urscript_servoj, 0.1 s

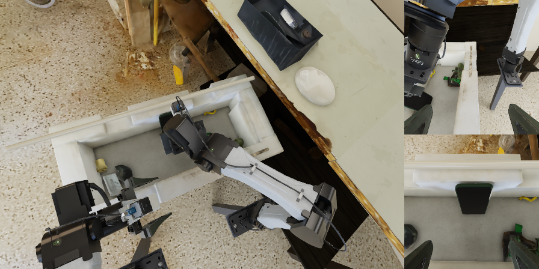R joints 32 95 75 -40 17 28, 371 -52 344, 55 1 -83, 1 -100 -1, 92. L joints 0 72 60 -74 71 87, 200 72 443, 2 -95 -32, -100 -2 -1, 91. Camera 203 69 993, 20 -28 -94, -38 -91 19
servoj([0.5667, 1.6538, 1.3023, -0.7015, 0.2924, 0.4802]) # right
rq_move(1) # right
servoj([-0.0029, 1.2648, 1.0393, -1.2863, 1.2450, 1.5154]) # left
rq_move(2) # left

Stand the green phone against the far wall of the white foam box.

servoj([0.5685, 1.6477, 1.2912, -0.7086, 0.3016, 0.4836]) # right
rq_move(0) # right
rq_move(0) # left
